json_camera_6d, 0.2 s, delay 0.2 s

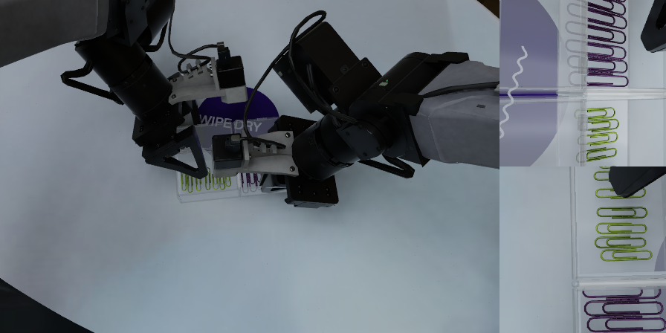R 25 23 562, -48 37 79, -10 -92 37, 4. L -68 -19 580, 50 63 59, 11 63 -77, 69. Camera 567, 0 -36 -93
{"right": {"position": [0.025, 0.023, 0.562], "rotation": [-0.870, -0.102, -0.483, -0.096, -0.924, 0.369], "gripper": 0.004}, "left": {"position": [-0.068, -0.019, 0.580], "rotation": [0.860, -0.448, -0.242, 0.112, 0.630, -0.768], "gripper": 0.069}}

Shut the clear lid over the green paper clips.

{"right": {"position": [0.024, 0.023, 0.561], "rotation": [-0.868, -0.103, -0.486, -0.098, -0.924, 0.371], "gripper": 0.003}, "left": {"position": [-0.064, -0.025, 0.557], "rotation": [0.847, -0.449, -0.285, 0.108, 0.670, -0.734], "gripper": 0.068}}
